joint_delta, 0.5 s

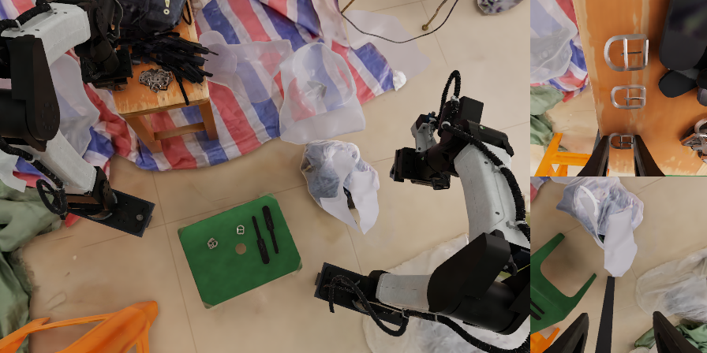R joints 0 94 65 -62 0 -10, 278 -309 462, -1 0 -100, 18 -98 0, 58. L joints 16 101 60 -51 0 -15, 271 387 406, -5 -1 -100, 51 -86 -2, 22. Camera -4 4 1239, 22 -2 -98, 32 -94 9

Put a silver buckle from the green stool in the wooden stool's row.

R500500500500500500501 L498499514505500493478
